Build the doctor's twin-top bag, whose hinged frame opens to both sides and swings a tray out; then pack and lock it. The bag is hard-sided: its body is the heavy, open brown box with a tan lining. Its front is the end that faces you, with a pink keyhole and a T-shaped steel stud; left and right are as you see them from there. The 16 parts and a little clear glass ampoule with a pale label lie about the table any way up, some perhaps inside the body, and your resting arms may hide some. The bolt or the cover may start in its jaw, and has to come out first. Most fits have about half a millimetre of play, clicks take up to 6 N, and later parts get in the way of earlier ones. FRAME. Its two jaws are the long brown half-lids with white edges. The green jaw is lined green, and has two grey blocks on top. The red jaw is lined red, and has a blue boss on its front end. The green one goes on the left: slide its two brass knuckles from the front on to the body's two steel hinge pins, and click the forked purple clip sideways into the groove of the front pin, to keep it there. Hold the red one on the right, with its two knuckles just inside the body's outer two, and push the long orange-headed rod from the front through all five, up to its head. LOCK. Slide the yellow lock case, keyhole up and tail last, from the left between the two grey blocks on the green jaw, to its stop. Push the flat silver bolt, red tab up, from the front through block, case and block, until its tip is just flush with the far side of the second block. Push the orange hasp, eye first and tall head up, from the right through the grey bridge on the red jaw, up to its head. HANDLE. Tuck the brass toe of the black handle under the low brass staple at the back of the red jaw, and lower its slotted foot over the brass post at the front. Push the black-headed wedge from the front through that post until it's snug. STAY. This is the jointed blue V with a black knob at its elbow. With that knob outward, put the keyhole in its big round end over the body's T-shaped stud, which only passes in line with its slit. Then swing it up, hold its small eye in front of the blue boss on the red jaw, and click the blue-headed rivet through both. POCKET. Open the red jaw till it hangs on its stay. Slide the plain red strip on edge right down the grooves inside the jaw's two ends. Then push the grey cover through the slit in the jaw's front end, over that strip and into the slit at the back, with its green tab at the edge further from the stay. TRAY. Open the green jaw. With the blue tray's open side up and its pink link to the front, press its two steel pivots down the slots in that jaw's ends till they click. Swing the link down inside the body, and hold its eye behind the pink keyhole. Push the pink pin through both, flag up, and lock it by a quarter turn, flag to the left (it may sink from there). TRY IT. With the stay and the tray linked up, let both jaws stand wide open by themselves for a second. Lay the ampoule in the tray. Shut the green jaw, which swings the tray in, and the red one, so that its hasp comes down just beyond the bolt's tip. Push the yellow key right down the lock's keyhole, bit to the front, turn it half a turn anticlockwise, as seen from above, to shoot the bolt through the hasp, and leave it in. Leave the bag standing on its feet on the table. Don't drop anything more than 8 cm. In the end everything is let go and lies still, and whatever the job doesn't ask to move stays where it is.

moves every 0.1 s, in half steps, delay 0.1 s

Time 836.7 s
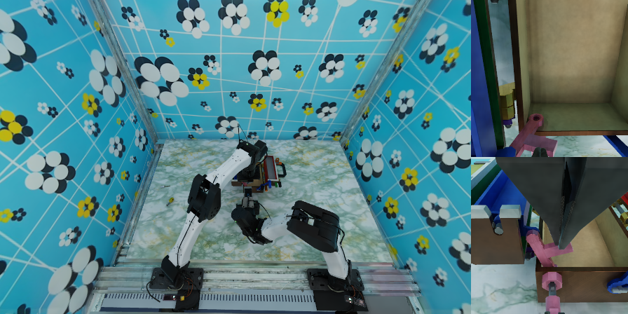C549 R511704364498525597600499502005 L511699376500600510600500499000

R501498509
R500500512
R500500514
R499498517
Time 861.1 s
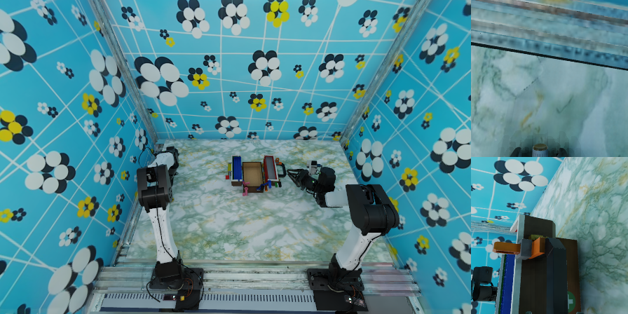C549 R563696390432524569535594502028 L400719382450586492486501599024

L506500501500500500495
L506498501500500500495
L506498501500500500495
L507500500499500498495
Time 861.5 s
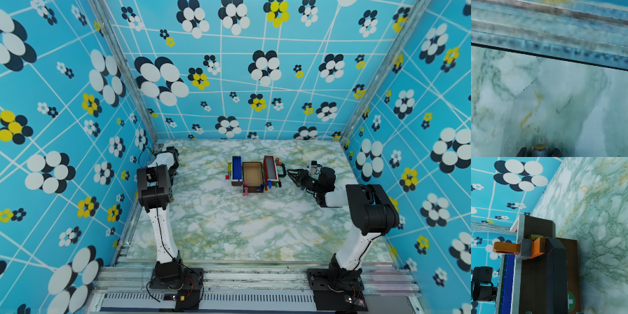C549 R563696390432524569535594502028 L400719382450586492486501599017

L507500500499500498495
L507500500499500498495
L507498500
L507498500
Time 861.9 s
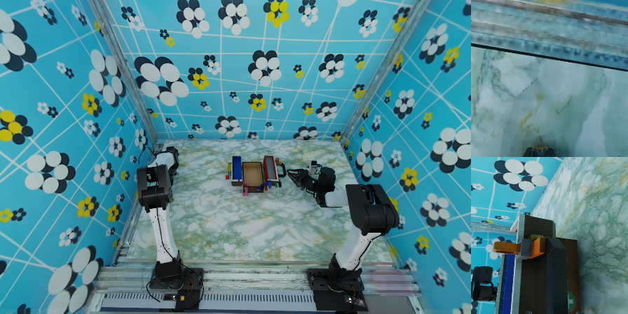C549 R563696390432524569535594502028 L400719382450586492486501599010

L507498500
L507498500
L507498500
L507498500
L506498501
L504500502
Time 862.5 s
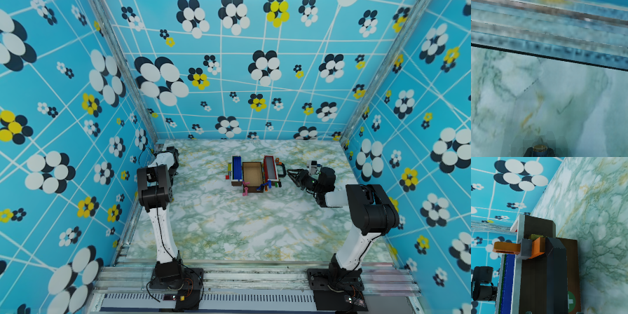C549 R563696390432524569535594502028 L400719382450586491486502599010

L504500502
hold
L504498502
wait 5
L502488503
L504478502
L505456504502502499500
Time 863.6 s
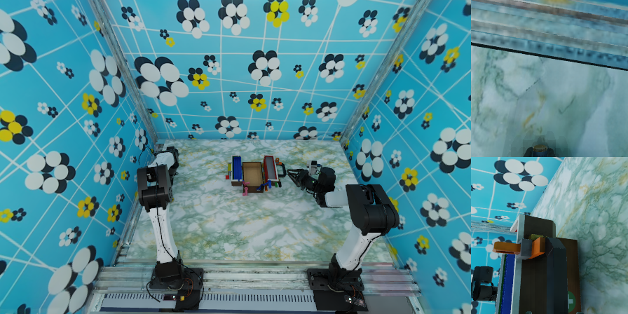C549 R563696390432524569535594502028 L400719381451586491485503599010

L506438506
L534414523503520498500
L560396537505534497500
L595388550504552495500
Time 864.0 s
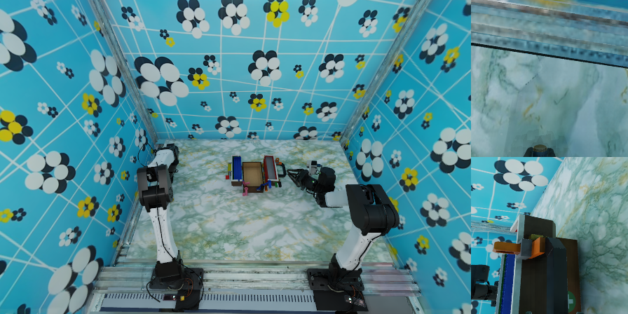C549 R563696390432524569535594502028 L402714383451587491489504599010

L614384557506562494500
L623392553503568493500
L626402546501572494500
L628410538501574494500
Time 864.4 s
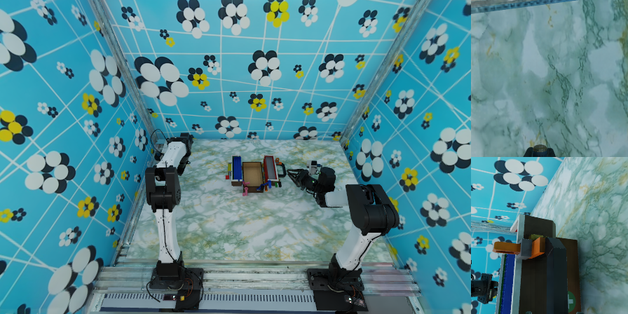C549 R563696390432524569535594502028 L421701393454588507519502598010

L632412533502574496500
L636414528505576497500
L639414526508576497500
L642420517509578499500
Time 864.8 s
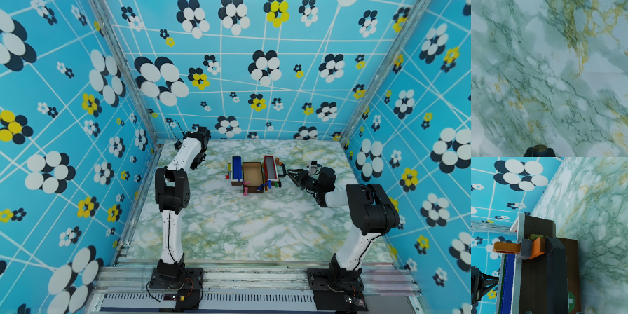C549 R563696390432524569535594502028 L443693398462590521554504584010

L644422515511578498500
L646428507512578500500
L649430505515578497500
L650436495518578498500
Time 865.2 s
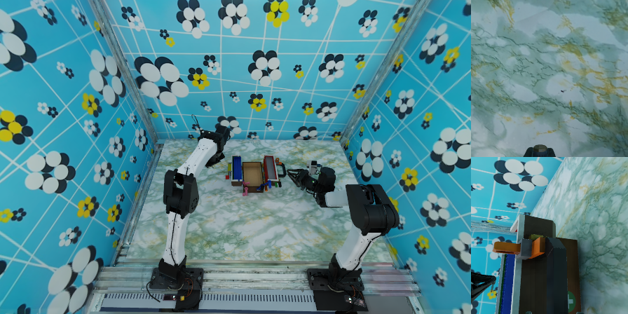C549 R563696390432524569535594502028 L467688397472591532582505556010

L652438491521580496500
L632446490521570496500
L613456490518562495500
L584468497518546495500
